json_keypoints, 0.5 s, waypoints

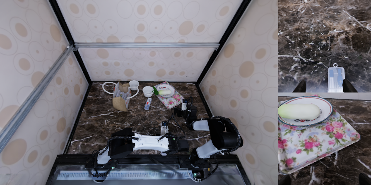R 386 -283 70, 87 5 -50, 6 -100 1, 95. L 141 -88 107, 64 2 -77, -1 -100 -4, 49. Camera -132 73 892, 64 -1 -77, -1 -100 1
{"right": {"points": [281.7, -289.1, 129.7, 382.3, -226.2, 69.6, 389.2, -340.5, 70.7]}, "left": {"points": [64.4, -91.2, 199.1, 140.8, -122.9, 105.5, 141.3, -53.8, 108.2]}}

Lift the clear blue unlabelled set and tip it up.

{"right": {"points": [281.7, -289.0, 129.8, 382.3, -226.1, 69.8, 389.2, -340.5, 70.8]}, "left": {"points": [32.9, -117.3, 143.3, 117.3, -150.7, 57.6, 117.7, -81.7, 58.8]}}
